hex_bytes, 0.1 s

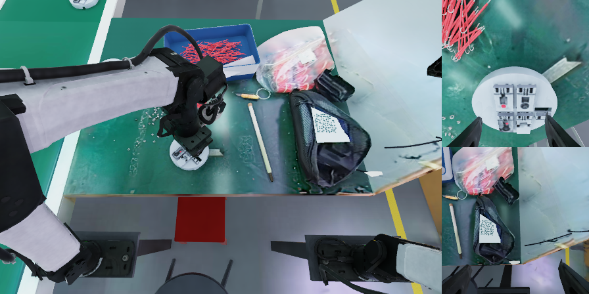R 368 246 230, 1 88 47, 100 -1 -1, 92. L -81 508 223, -4 100 -4, 71 0 -70, 65. Camera 553, 0 92 39, 100 0 0

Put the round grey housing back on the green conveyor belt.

8008008008008008000007FE7FD7F9806806801482
